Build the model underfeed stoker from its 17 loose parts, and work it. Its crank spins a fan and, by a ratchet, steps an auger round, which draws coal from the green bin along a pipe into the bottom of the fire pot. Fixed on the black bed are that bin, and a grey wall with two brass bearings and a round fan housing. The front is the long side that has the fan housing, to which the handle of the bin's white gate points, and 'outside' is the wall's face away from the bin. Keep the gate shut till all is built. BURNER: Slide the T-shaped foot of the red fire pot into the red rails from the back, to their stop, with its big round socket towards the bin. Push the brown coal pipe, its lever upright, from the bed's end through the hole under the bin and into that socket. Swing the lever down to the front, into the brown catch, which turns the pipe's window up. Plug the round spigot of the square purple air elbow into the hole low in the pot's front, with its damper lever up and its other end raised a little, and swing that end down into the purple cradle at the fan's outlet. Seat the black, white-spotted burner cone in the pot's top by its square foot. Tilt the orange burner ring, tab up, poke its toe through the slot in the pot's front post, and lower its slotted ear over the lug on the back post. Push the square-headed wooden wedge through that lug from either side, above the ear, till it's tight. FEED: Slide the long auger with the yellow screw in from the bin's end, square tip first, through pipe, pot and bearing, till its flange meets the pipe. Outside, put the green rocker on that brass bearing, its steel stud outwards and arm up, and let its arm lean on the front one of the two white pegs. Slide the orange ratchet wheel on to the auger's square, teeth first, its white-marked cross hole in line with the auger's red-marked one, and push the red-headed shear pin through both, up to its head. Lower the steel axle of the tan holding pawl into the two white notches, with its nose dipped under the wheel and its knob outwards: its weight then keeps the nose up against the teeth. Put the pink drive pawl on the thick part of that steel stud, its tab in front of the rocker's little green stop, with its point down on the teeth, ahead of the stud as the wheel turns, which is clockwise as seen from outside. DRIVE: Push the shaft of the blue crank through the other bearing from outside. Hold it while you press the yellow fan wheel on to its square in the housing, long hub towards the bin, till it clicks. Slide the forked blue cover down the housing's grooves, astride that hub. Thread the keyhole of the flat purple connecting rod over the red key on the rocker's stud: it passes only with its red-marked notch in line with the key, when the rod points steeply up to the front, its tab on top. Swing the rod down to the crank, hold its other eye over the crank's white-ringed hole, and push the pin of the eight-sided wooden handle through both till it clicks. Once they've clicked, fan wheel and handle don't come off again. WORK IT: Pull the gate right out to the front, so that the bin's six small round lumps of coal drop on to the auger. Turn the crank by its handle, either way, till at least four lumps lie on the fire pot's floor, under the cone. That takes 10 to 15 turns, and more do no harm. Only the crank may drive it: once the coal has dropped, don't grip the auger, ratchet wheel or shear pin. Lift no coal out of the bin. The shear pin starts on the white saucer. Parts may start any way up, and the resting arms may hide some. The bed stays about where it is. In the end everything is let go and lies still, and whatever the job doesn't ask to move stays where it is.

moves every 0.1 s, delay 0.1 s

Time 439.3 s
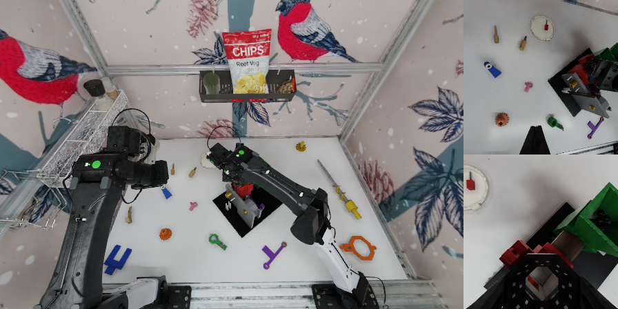C550 R509665364519585548598487484073 L449628336523584549596474500000

R500508499
R501508499
R501508500
R502507501
R503507501498499498490
R503507502498499498490
R504507502498499498490
R505507502498499498490
R505507501
R505507499
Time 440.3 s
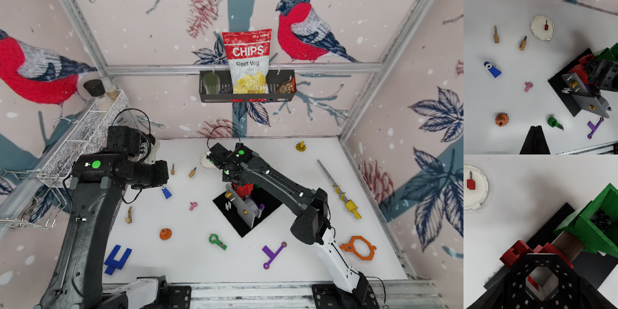C550 R509665364519585549598487485073 L449628336523584549596474500000

R505507498
R506507498498500498490
R506507499498500498490
R506507499497500498490
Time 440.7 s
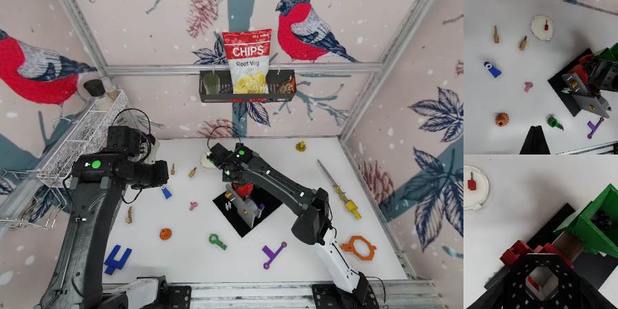C550 R509665364519585549598487485073 L449628336523584549596474500000

R506507499497500497490
R506507498497500498490
R506507498497500498490
R506507499497500498490
R506507498497500497490
R506507498497500497490
R505507498497500498490
R506507499497500498490
R506507499497500498490
R506507498497500497490
R505507498497500498490
R505506499497500500490
R506506499497500501490
R504506499497500505490
R504505500497500509490
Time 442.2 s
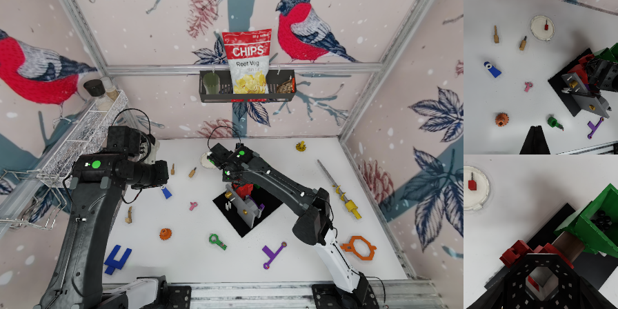C550 R509665364518585549598488485073 L449628336523584549596474500000

R503504501497500510490
R502503501497500510490
R501503501497499507490
R501502500497499505490
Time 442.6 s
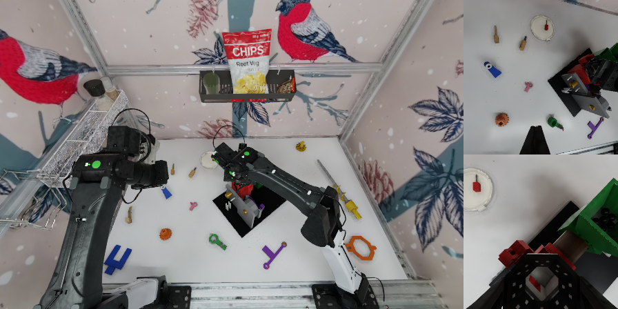C550 R509666364512586549599495484073 L449628336523584549596474500000

R501502501498499503490
R501502500498499503490
R501502500498499503490
R501502500498499503490
